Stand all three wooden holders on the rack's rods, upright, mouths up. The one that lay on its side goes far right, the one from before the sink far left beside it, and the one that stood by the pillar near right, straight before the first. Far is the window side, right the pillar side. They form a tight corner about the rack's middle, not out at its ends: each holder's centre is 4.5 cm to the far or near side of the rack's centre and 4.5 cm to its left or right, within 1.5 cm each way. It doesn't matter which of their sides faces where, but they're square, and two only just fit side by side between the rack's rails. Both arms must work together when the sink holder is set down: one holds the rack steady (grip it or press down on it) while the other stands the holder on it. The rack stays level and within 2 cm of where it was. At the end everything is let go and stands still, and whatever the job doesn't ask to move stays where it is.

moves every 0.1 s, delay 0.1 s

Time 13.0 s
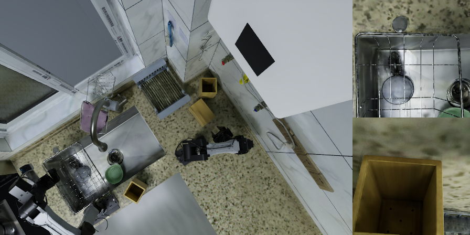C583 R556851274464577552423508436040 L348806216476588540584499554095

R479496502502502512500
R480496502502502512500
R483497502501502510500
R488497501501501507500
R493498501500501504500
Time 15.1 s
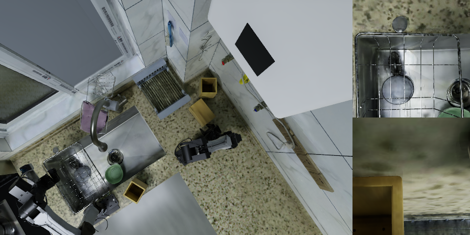C583 R541865280453571553423497436040 L348806216476588540584499554095

R505510507501501495500
R505509507501501495500
R504507506502501495500
R504506506502500496500
R504506507502500496500
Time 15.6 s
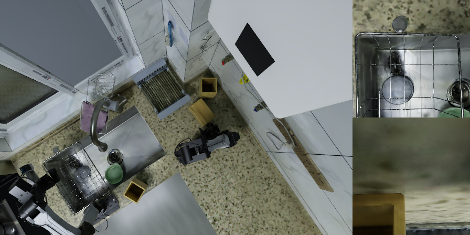C583 R540867281455572553422497437040 L348806216476588540584499554095

R504505506502500496500
R504503505502500497500
R505502504502500497500
R506501504501500497500
R506501503501500497500
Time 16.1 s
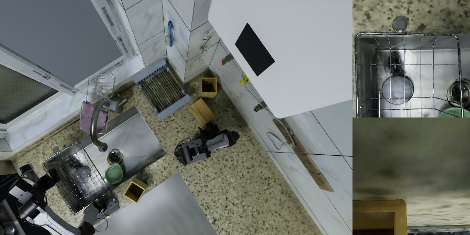C583 R540868282455572553422498437040 L348806216476588540584499554095

R505501503501500497500
R505501503501500497500
R504501502
R503500501
hold
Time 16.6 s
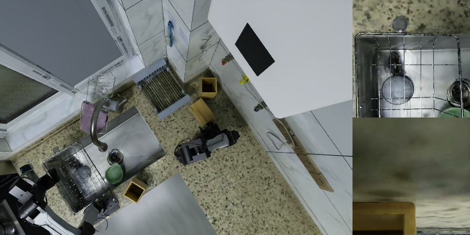C583 R541869282456572554422500437040 L348806216476588540584499554095

hold
hold
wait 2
R500500500500500500460
R500500500500500500460
R500500500500500500484
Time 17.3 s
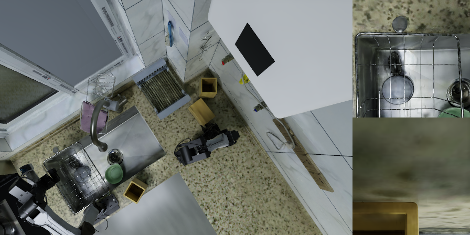C583 R541868283457572554422501437007 L348806216476588540584499554095

R500500499500500500494
R500500499500500500494
R500500499500500500494
R499497497
R499493494499499499494
R503483489497496496494
R506474486495494492494
R513461486492490485494
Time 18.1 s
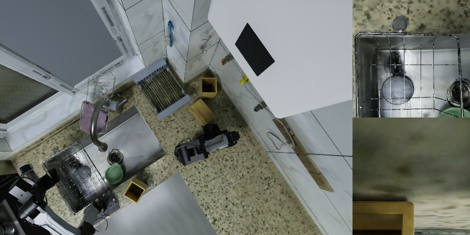C583 R543866280460576551423503436007 L348806216476588540584499554095

R514454485489486481494
R511447487486484477494
R507445488484483475494
R499444491485483473494
R496444492486484472494
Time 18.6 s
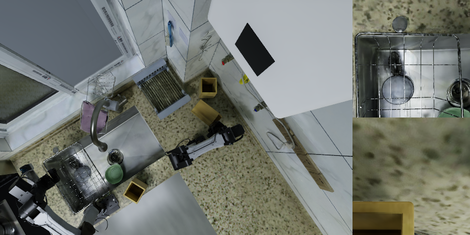C583 R550845278483593534443519420007 L348806216476588540584499554095

R490448499490482473494
R488450506494480474494
R482456517499478477494
R479459526504476478494
R471462535508475482494
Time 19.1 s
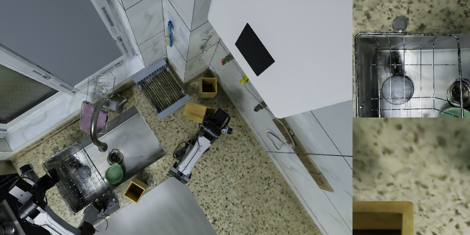C583 R539826283501596526487526404007 L348806216476588540584499554095

R465463542511475485494
R458464549512477486494
R453468556511479487494
R450475562510484485494
R449480566511489483494
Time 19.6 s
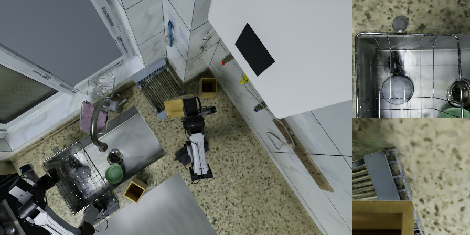C583 R517815297503595531535528411007 L348806216476588540584499554095

R451492571511495477494
R454501573511498473494
R461514575512501467494
R467524574512502463494
R476528565513502464494
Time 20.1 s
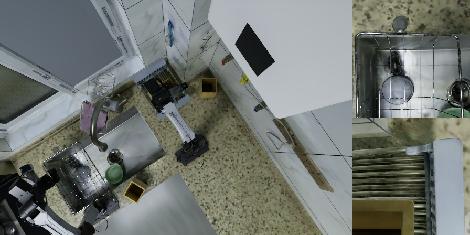C583 R494824321531590530554509417007 L348806216476588540584499554095

R482526558514500466494
R492514543514500473494
R497502534514499479494
R502490523513499486494
R505484516512499490494
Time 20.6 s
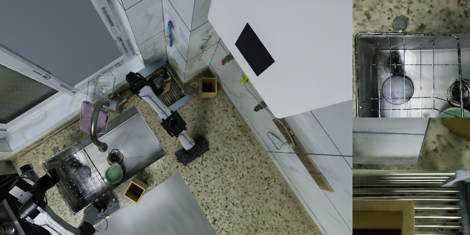C583 R487838334555576534557496418007 L348806216476588540584499554095

R506484512510499493494
R505486510509499494494
R504487509508499494494
R504487509508499494494
R504488508507499495494
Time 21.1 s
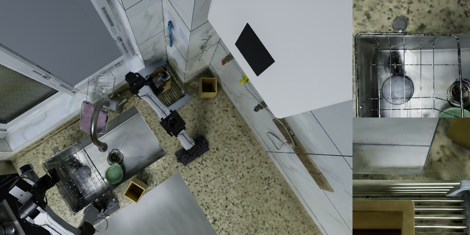C583 R488836335557573537557498418007 L348806216476588540584499554095

R503490507506500496494
R503493505504500497494
R502495503
hold
hold
